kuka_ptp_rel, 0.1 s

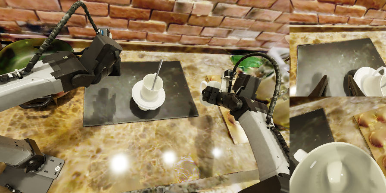R joints -1 92 75 -31 -4 -4, 445 -305 194, 68 6 -73, 8 -100 -1, 81. L joints -34 83 76 -32 -28 -37, 383 140 271, 83 -1 -56, 15 -96 23, 36. Camera 2 -4 710, 53 -2 -85, 25 -95 18

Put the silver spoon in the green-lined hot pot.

R: PTP_REL {A1 -0.92, A2 2.11, A3 1.54, A4 0.69, A5 -0.09, A6 0.12}
R: GRIP(39.4)
L: PTP_REL {A1 -1.48, A2 0.61, A3 0.24, A4 0.48, A5 -1.63, A6 -0.17}
L: GRIP(35.7)
